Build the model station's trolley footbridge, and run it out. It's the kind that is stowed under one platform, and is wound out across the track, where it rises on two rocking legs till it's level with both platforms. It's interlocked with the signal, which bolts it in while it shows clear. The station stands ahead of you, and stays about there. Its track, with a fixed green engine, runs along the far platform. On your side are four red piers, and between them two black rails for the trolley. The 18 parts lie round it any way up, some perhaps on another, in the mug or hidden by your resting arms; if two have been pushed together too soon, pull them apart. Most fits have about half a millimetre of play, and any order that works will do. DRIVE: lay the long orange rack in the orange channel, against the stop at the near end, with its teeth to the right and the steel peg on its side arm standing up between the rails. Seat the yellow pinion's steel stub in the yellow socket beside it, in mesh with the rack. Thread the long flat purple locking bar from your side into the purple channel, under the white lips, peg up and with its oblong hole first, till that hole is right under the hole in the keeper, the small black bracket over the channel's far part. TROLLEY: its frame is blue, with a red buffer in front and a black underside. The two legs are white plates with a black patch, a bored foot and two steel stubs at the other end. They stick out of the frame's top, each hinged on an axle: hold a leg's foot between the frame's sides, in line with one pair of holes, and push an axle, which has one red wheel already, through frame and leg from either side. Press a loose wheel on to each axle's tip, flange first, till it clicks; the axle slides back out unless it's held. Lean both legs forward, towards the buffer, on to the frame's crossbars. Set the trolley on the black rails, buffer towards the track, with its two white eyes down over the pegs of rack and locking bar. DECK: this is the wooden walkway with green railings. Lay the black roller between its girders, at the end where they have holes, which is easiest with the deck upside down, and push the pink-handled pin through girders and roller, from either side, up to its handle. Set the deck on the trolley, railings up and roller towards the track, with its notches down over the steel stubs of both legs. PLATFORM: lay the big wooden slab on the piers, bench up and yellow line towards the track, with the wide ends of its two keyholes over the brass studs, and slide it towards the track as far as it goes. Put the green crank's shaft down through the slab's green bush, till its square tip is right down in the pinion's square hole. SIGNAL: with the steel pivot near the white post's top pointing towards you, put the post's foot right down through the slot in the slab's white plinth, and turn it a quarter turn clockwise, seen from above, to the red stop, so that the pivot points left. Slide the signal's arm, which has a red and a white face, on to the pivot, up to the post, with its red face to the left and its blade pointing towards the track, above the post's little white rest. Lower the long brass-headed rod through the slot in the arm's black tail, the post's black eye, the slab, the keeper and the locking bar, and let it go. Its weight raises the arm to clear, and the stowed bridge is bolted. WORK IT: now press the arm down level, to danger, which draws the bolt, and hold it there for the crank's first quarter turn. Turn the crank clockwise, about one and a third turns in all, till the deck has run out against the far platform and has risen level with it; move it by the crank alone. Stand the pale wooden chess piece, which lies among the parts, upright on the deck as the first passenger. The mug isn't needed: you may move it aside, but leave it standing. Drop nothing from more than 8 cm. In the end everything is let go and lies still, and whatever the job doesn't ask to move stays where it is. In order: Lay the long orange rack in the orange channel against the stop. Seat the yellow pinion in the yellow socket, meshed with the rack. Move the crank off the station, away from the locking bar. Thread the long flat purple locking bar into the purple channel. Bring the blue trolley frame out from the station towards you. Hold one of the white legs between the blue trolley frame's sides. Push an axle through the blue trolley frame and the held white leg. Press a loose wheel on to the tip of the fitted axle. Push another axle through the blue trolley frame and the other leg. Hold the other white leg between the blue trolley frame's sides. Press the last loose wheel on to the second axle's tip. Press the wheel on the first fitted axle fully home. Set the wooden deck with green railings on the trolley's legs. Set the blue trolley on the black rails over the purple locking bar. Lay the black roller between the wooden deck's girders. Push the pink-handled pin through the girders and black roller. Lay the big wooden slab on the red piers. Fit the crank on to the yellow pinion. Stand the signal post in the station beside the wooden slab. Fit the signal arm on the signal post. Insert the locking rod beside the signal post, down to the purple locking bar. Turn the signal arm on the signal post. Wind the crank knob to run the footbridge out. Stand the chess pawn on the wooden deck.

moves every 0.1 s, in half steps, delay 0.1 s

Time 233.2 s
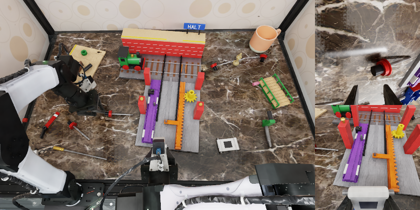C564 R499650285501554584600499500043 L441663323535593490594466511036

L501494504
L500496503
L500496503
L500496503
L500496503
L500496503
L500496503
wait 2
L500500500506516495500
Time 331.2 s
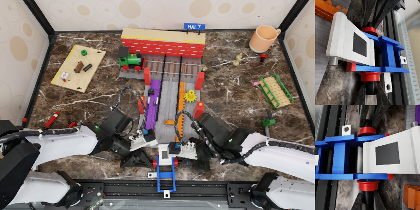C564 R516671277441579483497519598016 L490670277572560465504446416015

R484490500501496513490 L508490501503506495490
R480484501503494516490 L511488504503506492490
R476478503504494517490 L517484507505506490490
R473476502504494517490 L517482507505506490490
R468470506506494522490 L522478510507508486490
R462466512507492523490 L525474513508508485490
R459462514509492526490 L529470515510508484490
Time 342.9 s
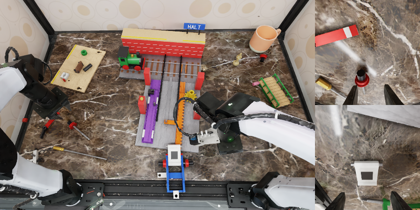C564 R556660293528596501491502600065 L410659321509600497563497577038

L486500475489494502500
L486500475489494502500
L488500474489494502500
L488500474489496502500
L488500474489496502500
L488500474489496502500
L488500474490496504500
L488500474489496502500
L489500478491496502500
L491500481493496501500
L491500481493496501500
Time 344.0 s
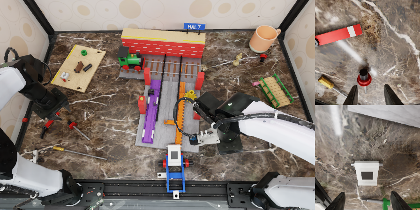C564 R556660293528596501491502600065 L409659320508600496563498578038

L493500482493496501500
L493500482493496501500
L493500482493496501500
L493500482493496501500
L493500482493496501500
L493500485494498502500
L496502490
L498502494
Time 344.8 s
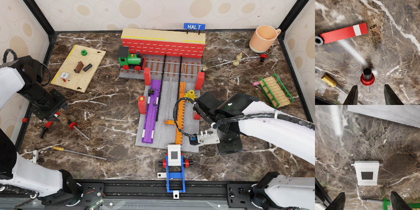C564 R556660293528596501491502600065 L408659318508599493562501579038

L499502496
L500500497
L502500496
R502506499 L502506496
R503510500 L503510495
R504524499503498500500 L505524490500498500500
R506538498 L506536489
R510548496504498502500 L506544489
R507548499 L505540496
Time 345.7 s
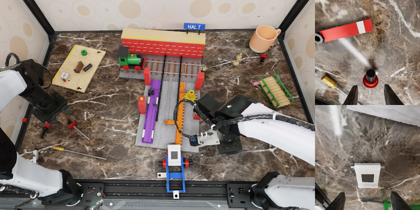C564 R557664293529596501491502600065 L409663316508599491561502579038

R504540505505498503500 L504534502506498500500
R501534507505498503500 L505530503
R504530507 L504528505
R504528505 L505528503
R505528503 L504526502
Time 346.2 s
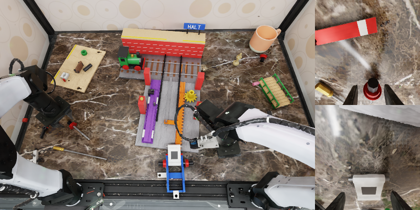C564 R557669293528596503491499600065 L409667316507599493560501580038

R505522503 L506522500
R508522503 L506520500
R510524502 L506522500
R510520499 L507520499
R507516499 L507516499
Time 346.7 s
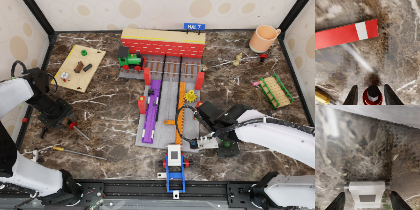C564 R558672293528596503491499600065 L409670316507600493560501580038

R506510500 L507510499
R504510499 L506508500
R506510498 L506508498
R506510498 L506508498
R506510498 L506508498
R506510498 L506508498
R507510496 L506508498
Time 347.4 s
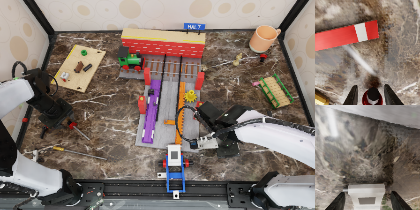C564 R558672293527596504491498600065 L409671316507600494560501580038

R507508496 L506508498
R507508496 L504504499
R507508496
R507508496
R507508496
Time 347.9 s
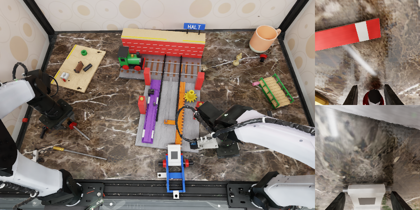C564 R558672293527596504491499600065 L409671315507600494560501580038

R506506498
R501504502
hold
hold
hold
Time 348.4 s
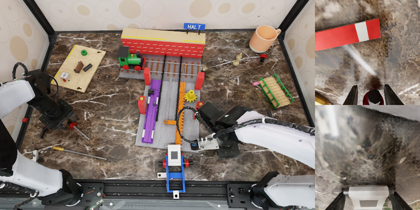C564 R558673293528596504490499599065 L409671315507600494560501580038

R500500500500500500460 L503502500500500500462
R502500499500500500460 L501500502500500500462
R502500499500500500460 L502500499500500500483
R502500499500500500460 L502500499500500500483
R500500500500500500460 L500500500498500501483
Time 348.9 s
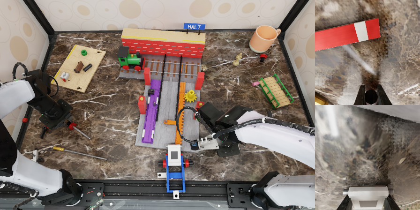C564 R558673293527596504490499599043 L409671315507600494560501580017

R502500499500500500460
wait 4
R502490499 L503492500
R500482500 L502484499
R500462500 L501464502
R497444500501502502490 L500448503
R484436503508512501490 L509446511503488500490
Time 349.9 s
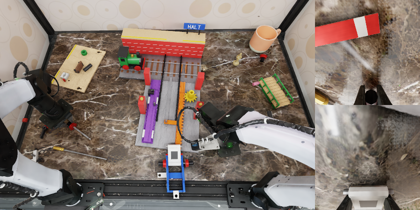C564 R559670293527596504490499599043 L410669316508599492560502580017

R476440503513522499490 L519452513504478502490
R469452498519534497490 L533464517504466502490
R464460495524542497490 L541474523504456502490
R461464494528548499490 L545480527506448500490
R459466496531552502490 L546484529506444500490
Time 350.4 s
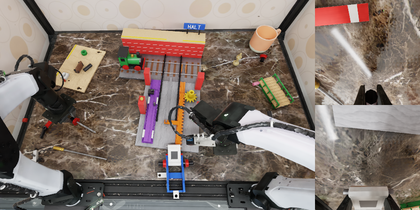C564 R552662293528595511503487599043 L416666318507599492546504589017

R459466496534554505490 L546488532504442499490
R458466494535554507490 L549490535507440499490
R458464494535554510490 L546494534506442498490
R455464494536554511490 L546498532506444498490
R457464493536554514490 L534508526503454497490
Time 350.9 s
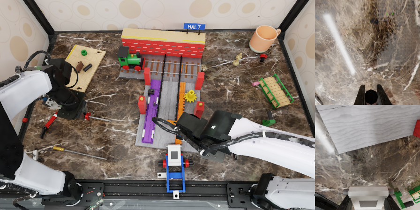C564 R543657291528593522529470591043 L426666322508600495516503599017

R455464491536554517490 L522516523504466499490
R455466488535554520490 L510516518504478499490
R454466487535552520490 L503516513504486499490
R454474484535552522490 L501510504503492497490
R454478484535550525490 L501506502
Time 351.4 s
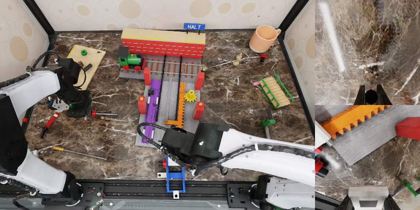C564 R534653287525591532554459574043 L429669324509600497503503600017

R456484483535550528490 L501500502
R455486481535550531490
R450486479534550534490
R448486479534548536490
R446486478533548541490
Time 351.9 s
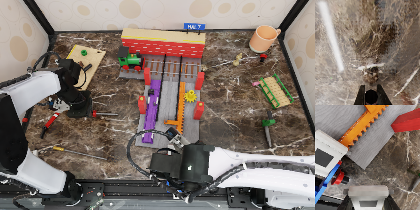C564 R527653280522588541575458551043 L430670325509600498502502600017

R446486475532546543490
R445486473531546545490
R444486472529544546490
R445488471528544550490
R448486468526542551490
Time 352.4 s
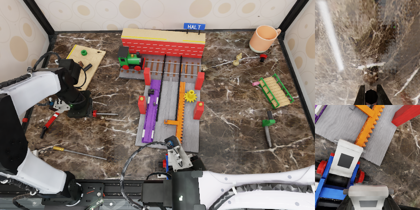C564 R520653273513586550591469528043 L430670325510599498502502600017

R459486480520534541490
R460486482517530538490
R462488483516528537490
R463488479516526534490
R468488485514520528490
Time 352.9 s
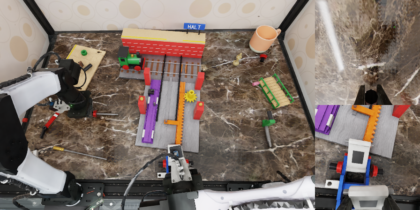C564 R515654267506583555598486511043 L430670325510599498502502600017

R472490492511516525490
R475494495511514522490
R476498494510512521490
R479500494510510518490
R483504499509508513490
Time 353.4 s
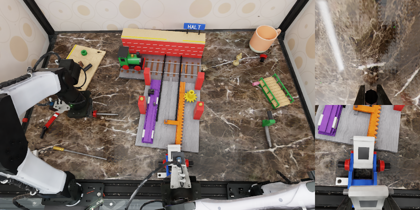C564 R513654265502583556600495504043 L430670325510599498502502600017

R487508501509504508490
R491508502510504505490
R493504504510502505490
R493498504508502506490
R493496504507502505490
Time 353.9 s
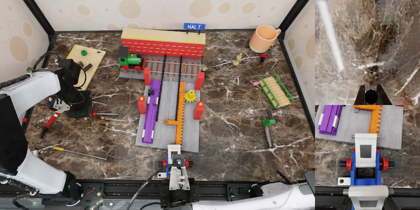C564 R512656264501582557600497502043 L430670325510599498502502600017

R493494504507502505490
R493494504507502505490
R493494504507502505490
R493494504508502503490
R494494505508502503490
R494494505508502503490
R494494505508500503490
R494494505508500503490
R494494505508502503490
R495494504508502503490
R495494504508500503490
R494494505508500503490
R495494504508500503490
R494492505508500503490
R495492504508500503490
R495492504508500503490
R494492505508500503490
R494492505508500503490
R494492505508500503490
R495492504508500503490
R495492504508500503490
R494494502505502503490
R494494502505502503490
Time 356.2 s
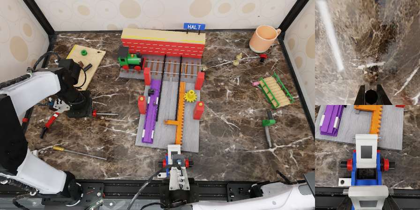C564 R512656265501582558600498502043 L430670325510599498502502600017

R496494501505502503490 L500506500
R496494501 L500512500
R494494502 L498516501
R497496503 L500518503
R497496503 L500516503
R497496503 L498514501
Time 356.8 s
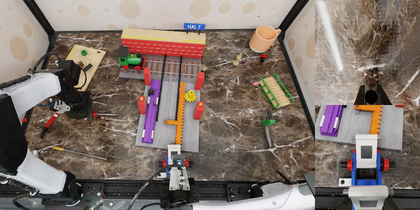C564 R512656265501582558600498502043 L430671325510599499502501600017

R497496503 L500512500
R496496501 L500510500
R496496501 L499510498
R496496501 L499510498
R497498503 L500510497
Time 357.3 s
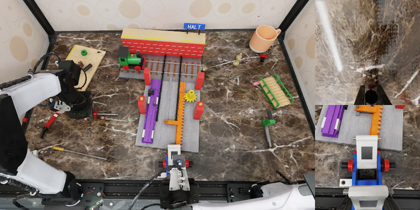C564 R512656265500581559600499501043 L430671325510599500502500600017

R497498500 L500510497
L500510497
L500510497
L500510497
L499510498
L499510498
R498496501 L500506500
R498496501 L500500500
R498496501
R497496500
R497496500
R497496500 L500500500500500500514
L500500500500500500514
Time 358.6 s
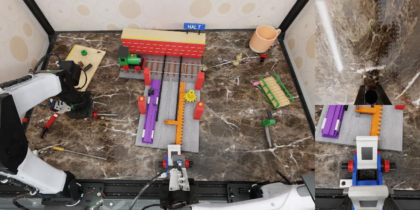C564 R511656265500580560600499501043 L430671325510599499502501600017

L500500500500500500513
hold
hold
hold
hold
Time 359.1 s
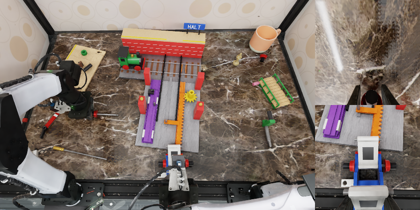C564 R511655265500580560600499501043 L430671325510599499502501600030

hold
L500490500
L497482500
L496460501
L494440502
L494434502504510499500
L492438497503518497500
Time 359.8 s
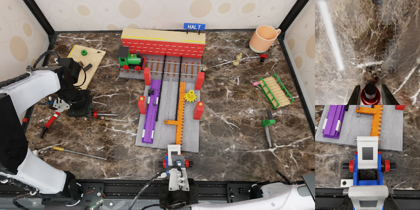C564 R511655265500580560600499501043 L430667326510599498502501600030

L493458492505532496500
L493472492503542495500
L496482493505550493505
L497482497506554492505
L498484501509558492505
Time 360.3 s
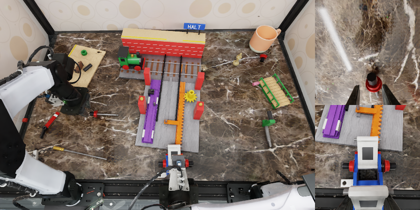C564 R511655265500580560600499501043 L429663324512599496525501597034

L497484503511558491500
L497486503511558491500
L497488503512558490500
L498488504512560490500
L498488504512560490500
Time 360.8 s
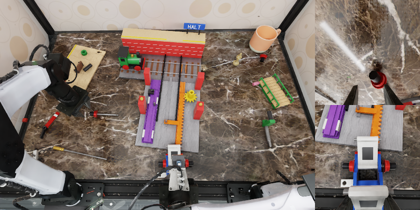C564 R511655265500580560600499501043 L428662324516599496555495583036

L498490504513560491500
L500490506513558491500
L498492504512558490500
L498492504514558488500
L498494504514558488500
